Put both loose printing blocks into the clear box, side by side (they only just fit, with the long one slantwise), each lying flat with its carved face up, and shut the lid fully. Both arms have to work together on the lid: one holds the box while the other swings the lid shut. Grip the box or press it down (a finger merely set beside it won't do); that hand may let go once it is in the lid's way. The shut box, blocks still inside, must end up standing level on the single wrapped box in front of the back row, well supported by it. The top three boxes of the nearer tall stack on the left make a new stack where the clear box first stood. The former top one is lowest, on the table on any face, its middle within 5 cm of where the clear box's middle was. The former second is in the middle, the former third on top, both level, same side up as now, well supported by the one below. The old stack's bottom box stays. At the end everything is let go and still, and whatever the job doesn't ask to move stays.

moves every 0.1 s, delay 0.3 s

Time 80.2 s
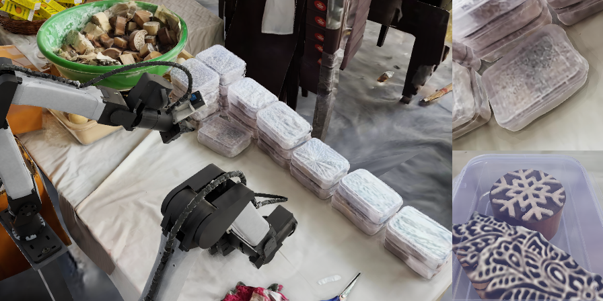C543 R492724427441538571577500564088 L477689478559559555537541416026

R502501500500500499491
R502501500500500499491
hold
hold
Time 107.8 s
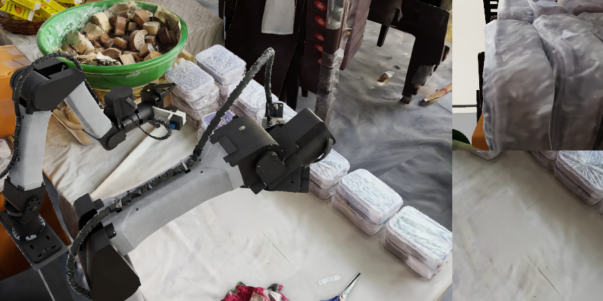C543 R520649397507571570600500491093 L463692518568503574498600497076

L504492508502501498500
L505494509
L505495509
L504496508
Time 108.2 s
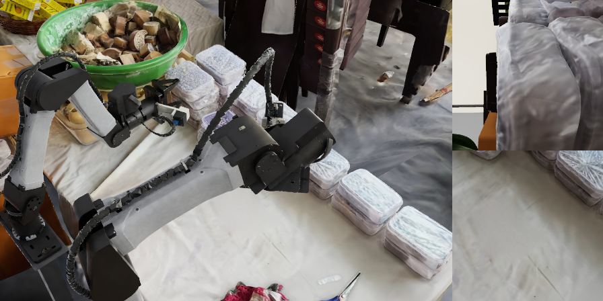C543 R520649397507571570600500491093 L465691520568501574500600499076

L502498505
L500497503
L500497502
L500496502
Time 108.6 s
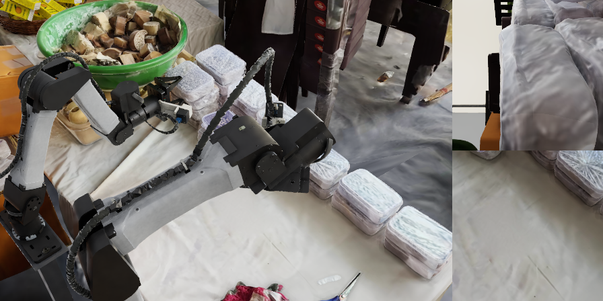C543 R520649397507571570600500491093 L466691522568500574500600500076

L500496502
L499496502
L499497502
L499498502
hold
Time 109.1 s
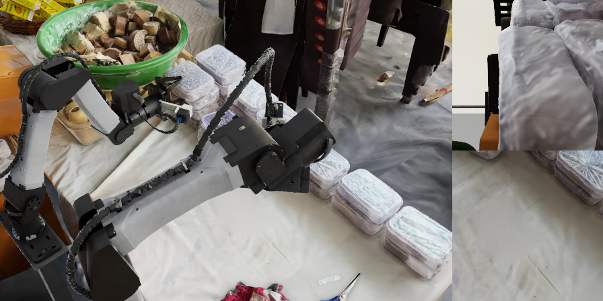C543 R520649397507571570600500491093 L467690522568500573500600500076

hold
hold
hold
L500501500501500499494
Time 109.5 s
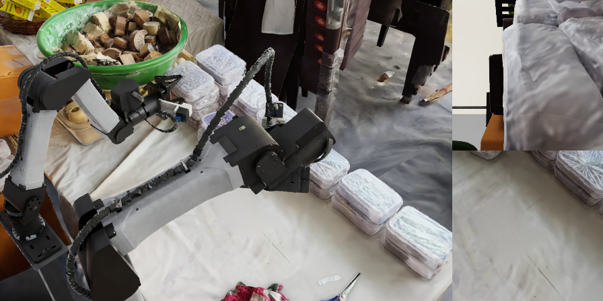C543 R520649397507571570600500491093 L466690522568500573500600500076

L500502500501500499494
L499502500501500500488
L499500500501500500488
L499497500501500499488
L500497499501500499488
L500497499501500499488
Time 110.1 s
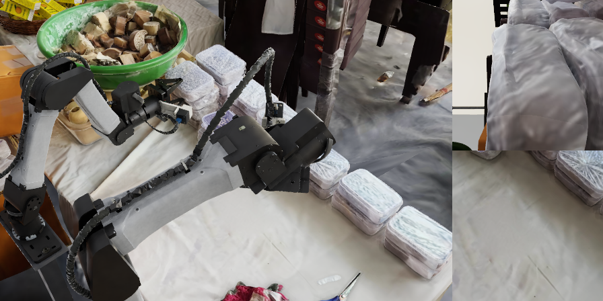C543 R520649397507571570600500491093 L466692523568500573500600499061

L500498499501500499488
L504493494501500500488
L508489489501500500488
L511482482501500500488
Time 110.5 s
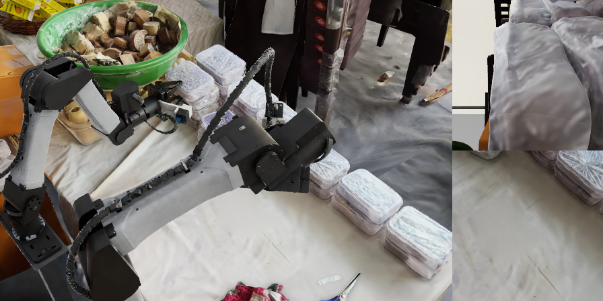C543 R520649397507571570600500491093 L466691523568500573501600500044

L514476476501499500494
L511470465501500500494
L505465459502499499494
L499464467503498498504
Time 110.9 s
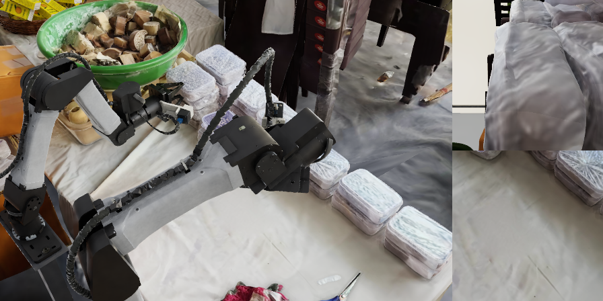C543 R520649397507571570600500491093 L469691520568501573500600499039

L500466468504496497500
L503471466503496498500
L505476461502496499500
L508478458501497499500
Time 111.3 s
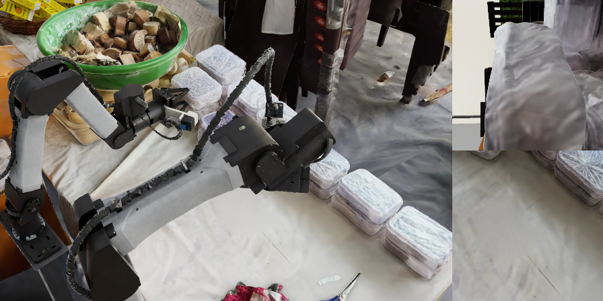C543 R520649397507571570600500491093 L472686508570503571498600497039

L508477459502496499500
L507480461501495499500
L502482473501495498500
L502483473501494498500
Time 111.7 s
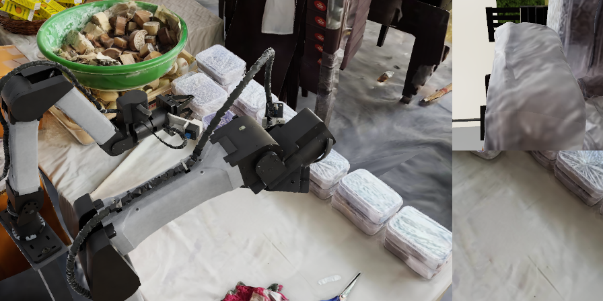C543 R520649397507571570600500491093 L477685494571506570495600496039

L503483470500494498500
L505483465500494499500
L503481470500496497500
L503483472500495497500
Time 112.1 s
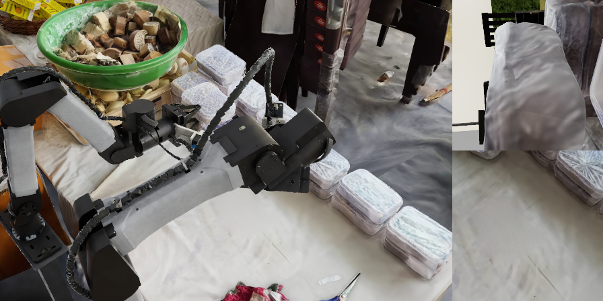C543 R520649397507571570600500491093 L481685484569510571492599495039

L503484473499494497500
L506485467499493498500
L506481473500495497500
L507482474499495496500
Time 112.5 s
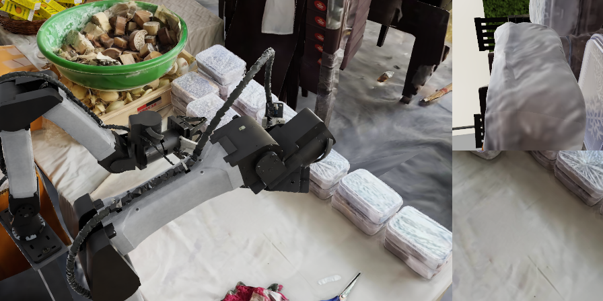C543 R520649397507571570600500491093 L485687473569514571488599493039

L507487475498494497500
L509492470497493498500
L508493475498495498500
L508501475497495500500
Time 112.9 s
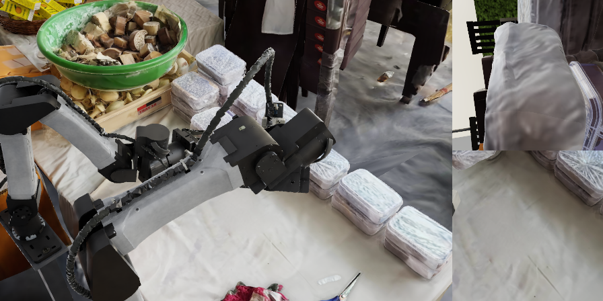C543 R520649397507571570600500491093 L489688462568517571485598491039

L507508475496494502500
L510511471496493502500
L508505475497495501500
L506506476496495501500
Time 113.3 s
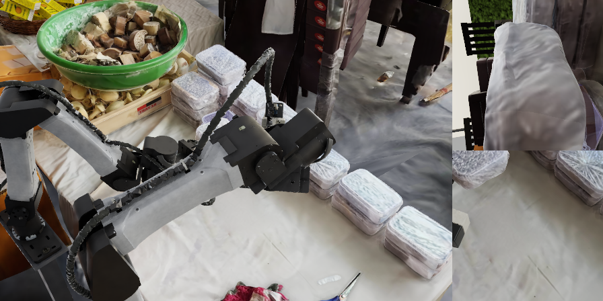C543 R520649397507571570600500491093 L493690453567521571483598487039

L506507476496494502500
L509510471496493502500
L506508475497495502500
L505511475497495503500
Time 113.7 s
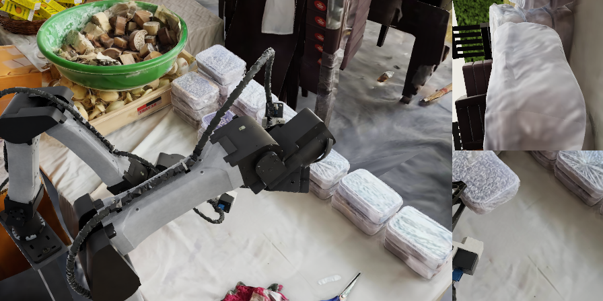C543 R520649397507571570600500491093 L497694443567527570479596483039

L504511476497494503500
L508512473497493503500
L503507480498494502500
L499512486500495501500
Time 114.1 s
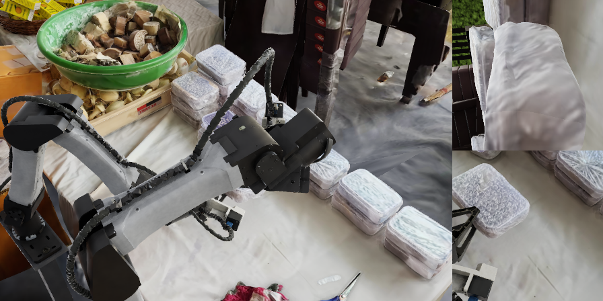C543 R520649397507571570600500491093 L501700434565533568476594478039

L496514494501494501500
L498513497502494500500
L498510499502495499500
L498504499502496498500
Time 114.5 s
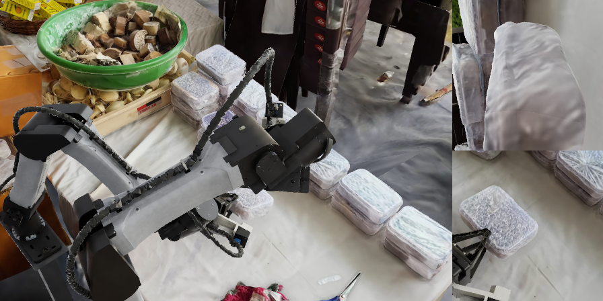C543 R520649397507571570600500491093 L504707426563539567472592473039

L499500499503496496500
L499497500503496496500
L499496500503496496500
L499496500503497496500
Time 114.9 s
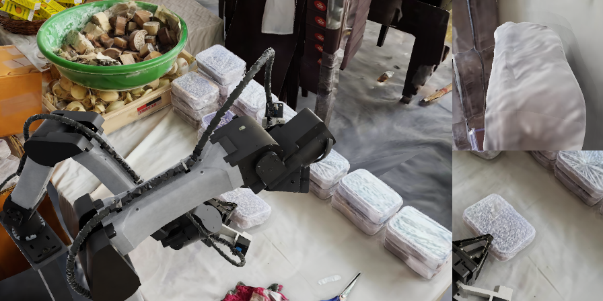C543 R520649397507571570600500491093 L504714426561541568470591472039

L499499500503497497500
L498502500503497498500
L497504500503498499500
L497504500
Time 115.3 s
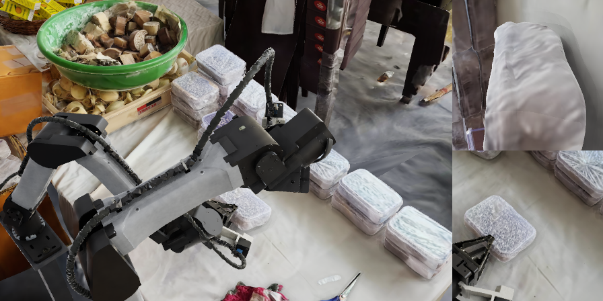C543 R520649397507571570600500491093 L504715426561539569473592472039

L496504500
L496503499
L496503499
L496503499
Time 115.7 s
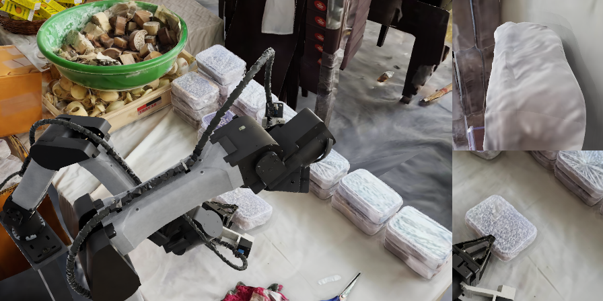C543 R520649397507571570600500491093 L504715426561537570476593472039

L496503499
L495503499
L495503499
L496503500
L496503500
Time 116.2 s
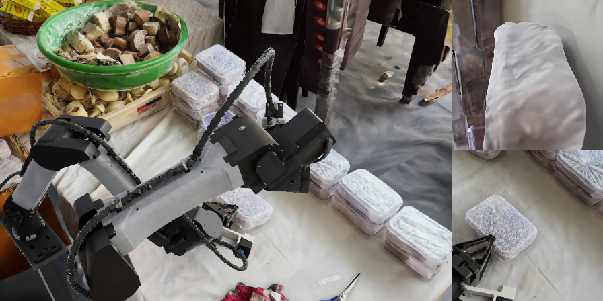C543 R520649397507571570600500491093 L504715426561537570476593473039

L497502501
L497502501
L498502502
L498502502
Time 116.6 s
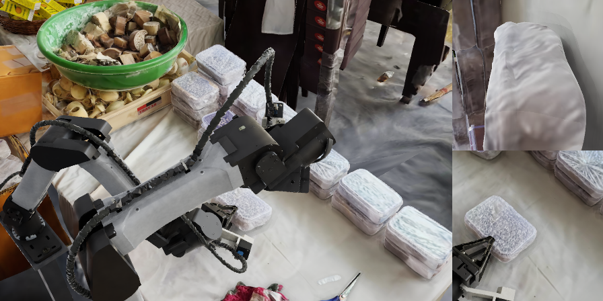C543 R520649397507571570600500491093 L504715425561536571475593473039

L499502502
L499502502
L499502502
L499502501
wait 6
L500501500499500500528
L500501500499500500528
L501499499499500499518
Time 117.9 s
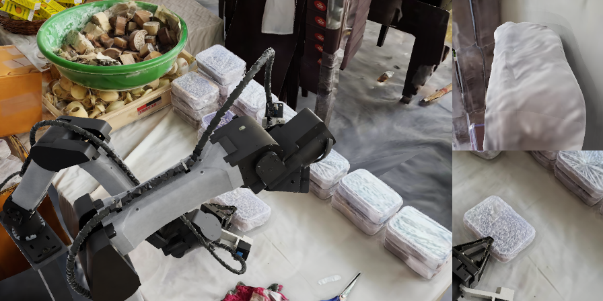C543 R520649397507571570600500491093 L504715425560536571475593474039

L505494498499500497500
L505493498499500497500
L505493498499500497500
L505493498499500497500
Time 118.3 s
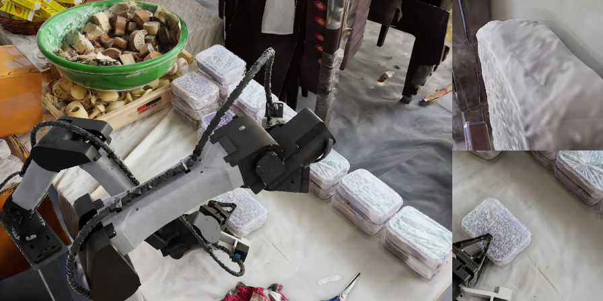C543 R520649397507571570600500491093 L502717426559538571472593475066

L505493499499500497500
L501494495
L497494490
L492494487
L488494485
L484486485
L480478486
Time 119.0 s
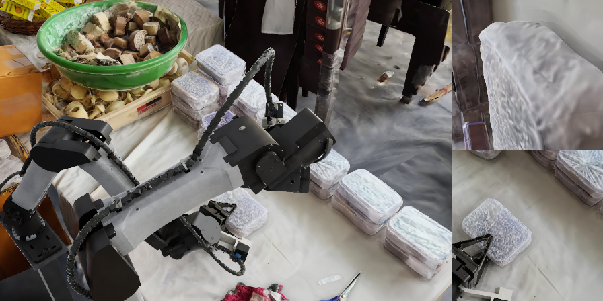C543 R520649397507571570600500491093 L502717424560538571474593473066

L478470488
L479466490
L483475497502498500500
L487485502502498501500
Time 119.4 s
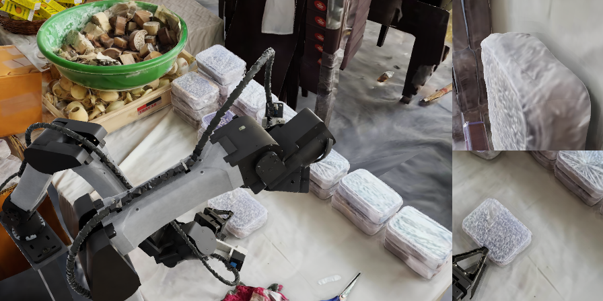C543 R520649397507571570600500491093 L500714417561538569474593473066

L490492504503498501500
L491494504503498501500
L492493504502498500500
L493493504
